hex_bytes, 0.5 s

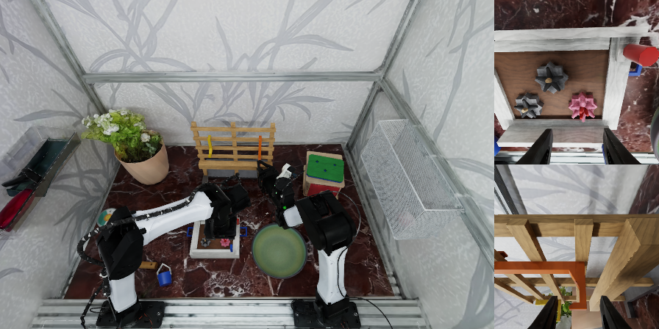R 41 740 592, -41 0 91, 1 100 0, 38. L -96 806 334, -2 100 -1, 100 2 -2, 47. Camera 898, -1 78 63, 100 1 0

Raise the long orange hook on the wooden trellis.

800800800800800800A487FF7FE81D8037F97FA7BC
